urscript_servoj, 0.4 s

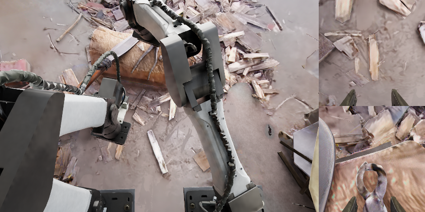R joints 24 152 132 -56 24 48, 538 -1 162, 37 -27 -89, -46 -88 8, 42. L joints -10 99 31 -23 0 7, 201 135 100, -1 1 -100, -29 -96 0, 44. Camera 63 11 725, 36 -3 -93, -3 -100 2
servoj([0.4224, 2.6571, 2.3089, -0.9762, 0.4119, 0.8383]) # right
rq_move(141) # right
servoj([-0.1788, 1.7199, 0.5345, -0.3954, -0.0012, 0.1146]) # left
rq_move(135) # left

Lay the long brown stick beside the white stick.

servoj([0.3748, 2.4762, 2.1552, -0.9647, 0.3706, 0.6909]) # right
rq_move(140) # right
rq_move(138) # left
